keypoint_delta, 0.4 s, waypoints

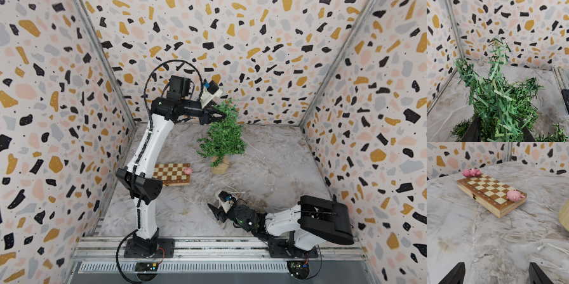R 32 776 304, -72 28 63, 65 -2 76, 64. L 50 446 513, 94 29 16, 18 -4 -98, 28. Camera 873, 3 77 64, 100 -4 0

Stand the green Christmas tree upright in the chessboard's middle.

R499495497493494492496497501 L498497502497498525508495470
